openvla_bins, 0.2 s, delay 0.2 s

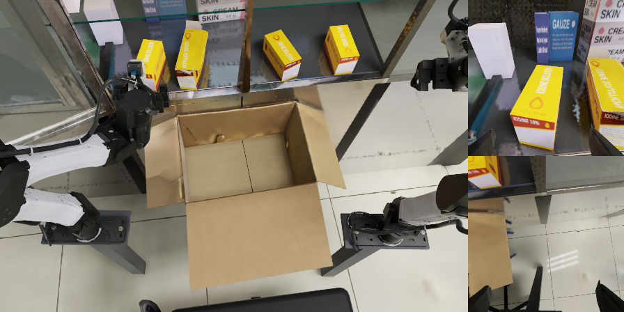R 461 -169 834, -2 0 100, 100 0 2, 92. L -231 -196 943, -5 -80 60, 100 -3 5, 82. Camera 976, 1 -45 -89

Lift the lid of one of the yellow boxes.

128 128 128 128 128 128 255 123 125 141 124 124 118 225
